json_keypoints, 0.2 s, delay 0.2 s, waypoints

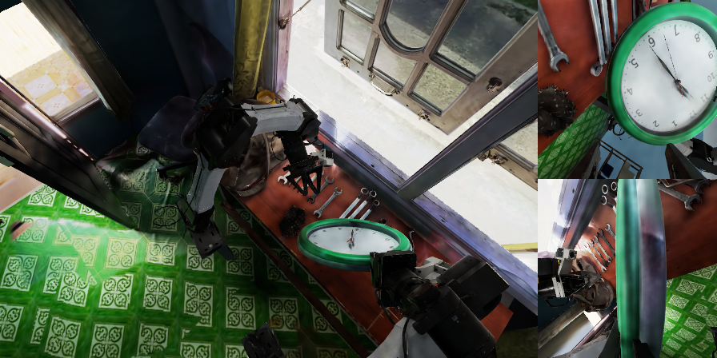R 311 -122 268, 20 53 -83, -40 -73 -56, 10. L 324 107 143, -13 -90 -42, 23 -44 87, 60. Camera 79 -73 851, 21 35 -91, 86 -51 0
{"right": {"points": [286.3, -185.5, 367.3, 316.6, -111.5, 276.6, 304.6, -133.3, 259.8]}, "left": {"points": [339.9, 215.3, 193.0, 333.5, 89.7, 178.1, 314.8, 124.8, 108.1]}}

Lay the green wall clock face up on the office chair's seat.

{"right": {"points": [276.8, -196.0, 388.2, 305.4, -111.8, 307.0, 299.5, -125.3, 293.5]}, "left": {"points": [342.2, 209.5, 186.8, 332.1, 83.4, 187.1, 313.3, 109.9, 114.4]}}
